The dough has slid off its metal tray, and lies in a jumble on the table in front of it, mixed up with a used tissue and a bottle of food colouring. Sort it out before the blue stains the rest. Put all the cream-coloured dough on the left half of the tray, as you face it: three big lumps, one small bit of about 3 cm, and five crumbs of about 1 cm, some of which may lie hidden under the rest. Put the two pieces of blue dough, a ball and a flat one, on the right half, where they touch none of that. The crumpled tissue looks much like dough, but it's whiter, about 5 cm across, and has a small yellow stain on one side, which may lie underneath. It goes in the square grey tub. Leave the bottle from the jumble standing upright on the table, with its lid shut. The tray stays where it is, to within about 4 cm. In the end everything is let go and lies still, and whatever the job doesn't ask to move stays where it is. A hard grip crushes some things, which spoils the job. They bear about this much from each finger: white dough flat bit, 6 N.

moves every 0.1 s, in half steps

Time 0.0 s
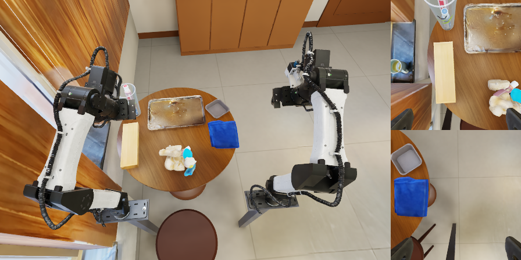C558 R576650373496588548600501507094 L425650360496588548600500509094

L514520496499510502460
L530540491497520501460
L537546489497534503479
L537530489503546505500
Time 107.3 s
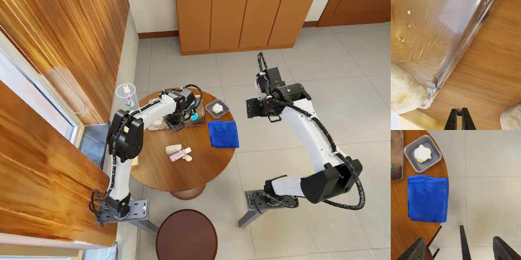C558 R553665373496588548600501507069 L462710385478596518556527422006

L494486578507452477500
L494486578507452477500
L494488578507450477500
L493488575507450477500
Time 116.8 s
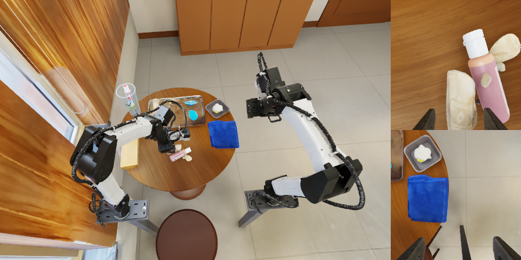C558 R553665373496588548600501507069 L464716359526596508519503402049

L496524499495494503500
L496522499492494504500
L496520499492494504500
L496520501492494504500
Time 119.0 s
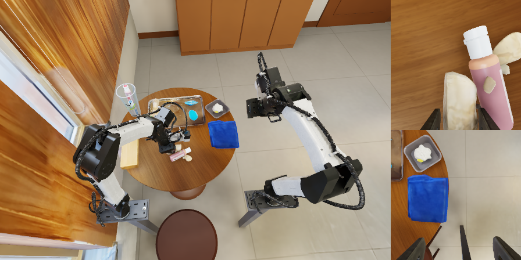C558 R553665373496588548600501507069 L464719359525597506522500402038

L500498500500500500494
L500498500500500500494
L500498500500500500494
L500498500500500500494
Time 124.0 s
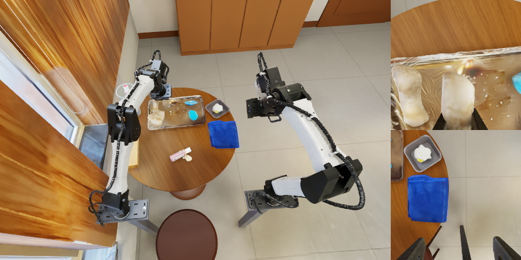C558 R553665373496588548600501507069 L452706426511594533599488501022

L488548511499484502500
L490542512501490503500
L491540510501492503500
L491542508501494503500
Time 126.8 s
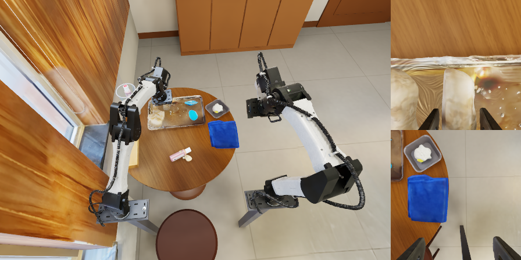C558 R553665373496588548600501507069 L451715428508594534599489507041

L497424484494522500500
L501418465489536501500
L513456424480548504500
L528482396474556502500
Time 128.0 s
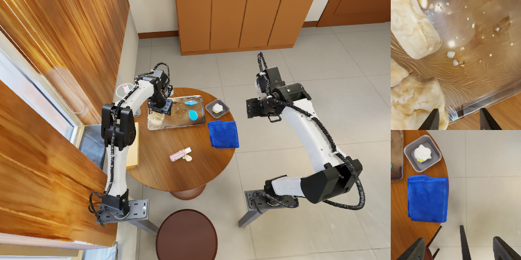C558 R553665373496588548600501507069 L455709404515598511593490464041

L549472411490550491500
L544472419492544491500
L547472416492546491500
L546476406488548492500
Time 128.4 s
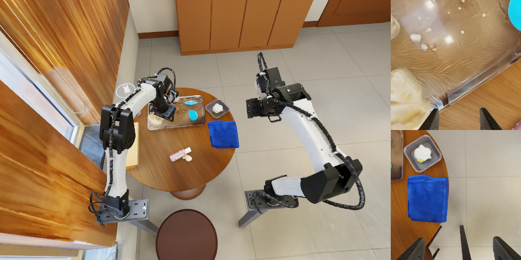C558 R553665373496588548600501507069 L459709394516599504585488449041

L540476414488542492500
L541476408488546492500
L542478400485548493500
L535476408485542493500
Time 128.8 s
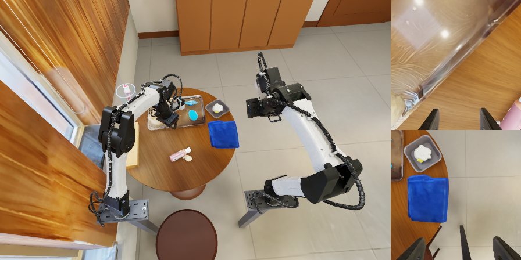C558 R553665373496588548600501507069 L463710384516599497575486435041

L539476403485544493500
L537478396483546493500
L530478405483540493500
L532478403483542493500
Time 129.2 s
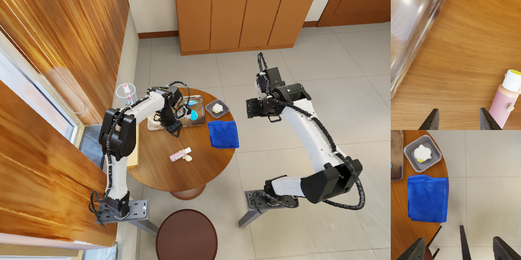C558 R553665373496588548600501507069 L467711374515598490562483424041

L529478406483540493500
L526480403483540495500
L521476421483532493500
L517482432485526493500
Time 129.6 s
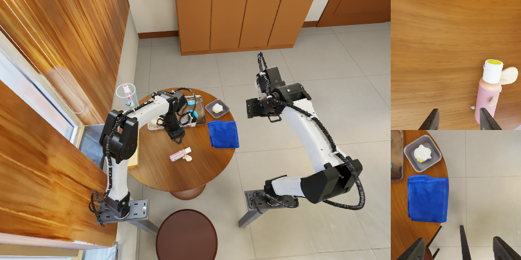C558 R553665373496588548600501507069 L470712367512598484551480416041

L513488439485522493500
L513492437485522493500
L516490442488522492500
L518488449490520493500
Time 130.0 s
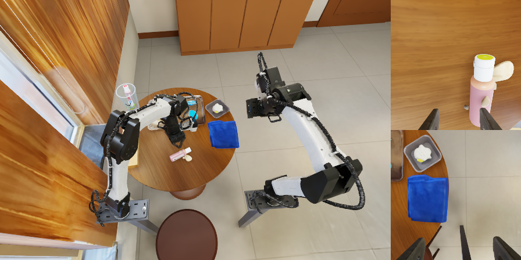C558 R553665373496588548600501507069 L470715362510597479546477414041

L519486453492518491500
L519486458492516491500
L518488457492516491500
L518484462493514489500
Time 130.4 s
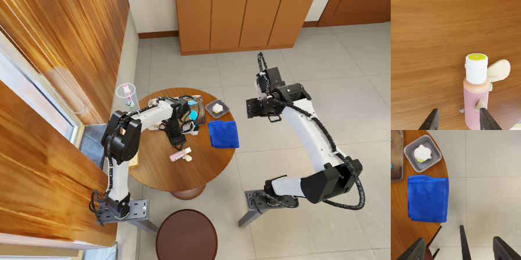C558 R553665373496588548600501507069 L471716359509597478542476413041

L517482466493512489500
L516478469493510489500
L515476471495510490500
L513476471494510492500
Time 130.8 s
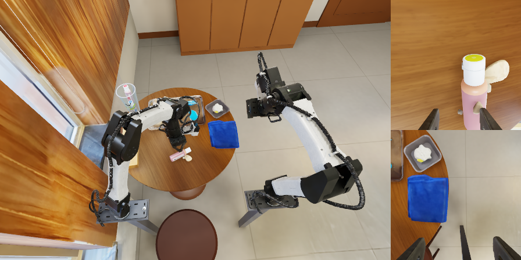C558 R553665373496588548600501507069 L471717359509597477541475412041

L513476471494510492500
L510478474494508492500
L502484480493504496500
L497494484494502500500
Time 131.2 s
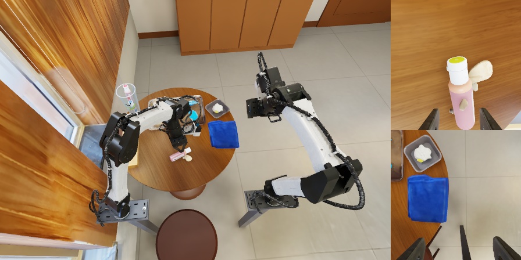C558 R553665373496588548600501507069 L474714357513596476537473411041

L495500488495500503500
L495502494
L497502497
hold
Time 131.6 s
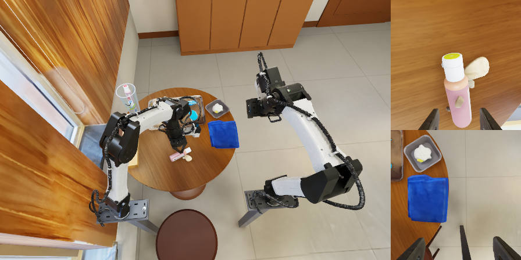C558 R553665373496588548600501507069 L473714355512596474537472411041

hold
hold
L500508500500506500482
L501512498501510498482
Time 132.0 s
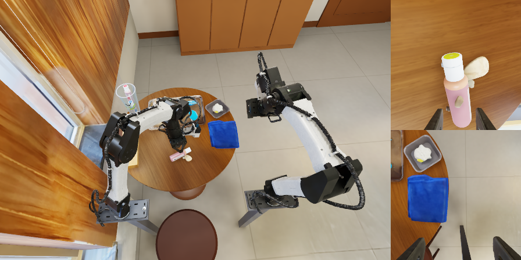C558 R553665373496588548600501507069 L473714355512596474536472411029

L501518496501516496490
L504522495503518497500
L506520502504516495500
L510514509506512494500
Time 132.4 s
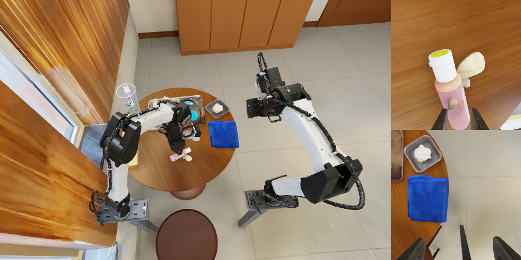C558 R553665373496588548600501507069 L472715353510595472530470409024

L510512514506506494500
L508510513506504495500
L508510513506502495500
L508508513505502497500
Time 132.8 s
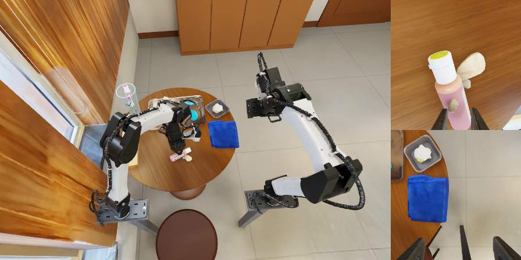C558 R553665373496588548600501507069 L473716353511596472528470409024

L508508513505502497500
L507508511
L506506508
L503506505
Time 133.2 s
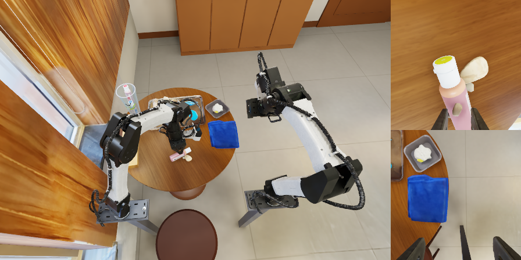C558 R553665373496588548600501507069 L473716354512596474527472408024

L501506503
L499506502
L500504500
L498504499
L498504499
L497504501
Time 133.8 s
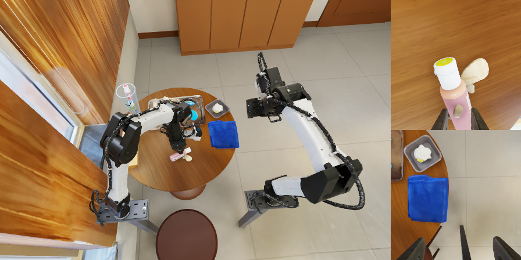C558 R553665373496588548600501507069 L474716354512596475526472408024

L497504501
hold
hold
hold
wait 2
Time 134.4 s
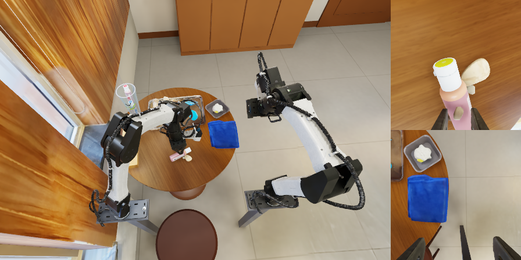C558 R553665373496588548600501507069 L474717354512596474527472408024

L499498502500500500482
L499498502500498500482
L499498502500498500492
hold
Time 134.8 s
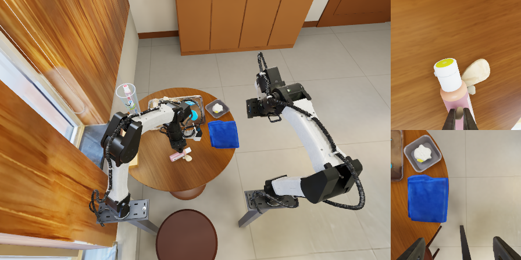C558 R553665373496588548600501507069 L474717354512596474526472408009

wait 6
L494474519501496503500
L488448538503492503500
L479452560506478506500
L466472567508466513500
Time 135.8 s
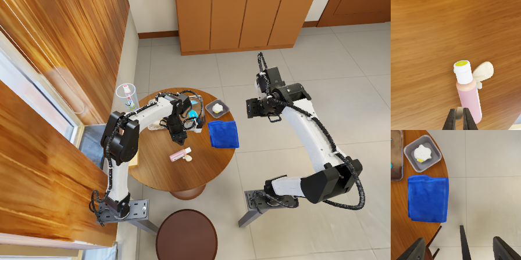C558 R553665373496588548600501507069 L475709363515597480530477408009

L456498566507458519500
L460510569506454521500
L463508577509452519500
L464504583513450519500
